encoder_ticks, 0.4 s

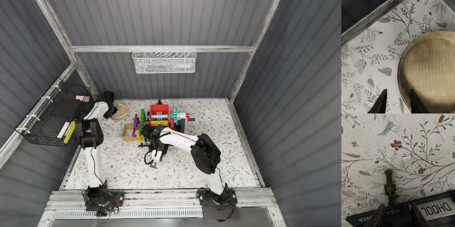R joints 53 115 91 -62 0 -111, 233 17 76, 3 6 -100, 25 96 7, 36. L joints 5 137 118 -49 -21 -42, 545 410 65, 32 38 -87, 77 -64 0, 30. Camera -119 -55 894, 63 0 -78, -1 -100 -1
2648,3352,3089,1341,2054,786,36,2105,3607,3391,1486,1807,1571,30

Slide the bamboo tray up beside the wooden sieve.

2648,3359,3079,1319,2059,785,36,2105,3607,3391,1486,1807,1571,30
